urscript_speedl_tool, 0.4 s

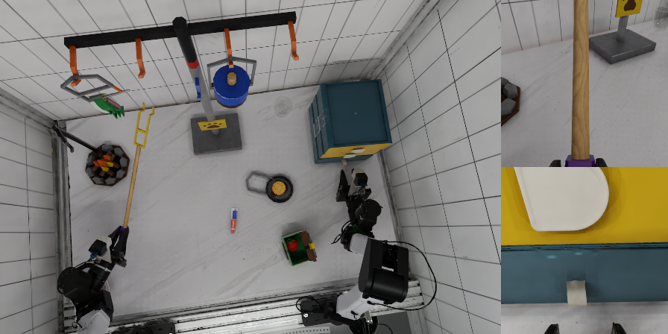R 334 1116 195, -7 32 94, 100 1 7, 35. L -382 1029 -1, 37 27 89, 93 -2 -38, 20. Camera 1164, 0 98 19, 100 0 0

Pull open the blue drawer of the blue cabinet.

speedl(in_tool([-0.002, 0.003, 0.040, 0.01, -0.02, -0.01]), a=5) # right
rq_move(162) # right
speedl(in_tool([0.000, 0.000, 0.000, 0.00, 0.00, 0.00]), a=5) # left
rq_move(230) # left
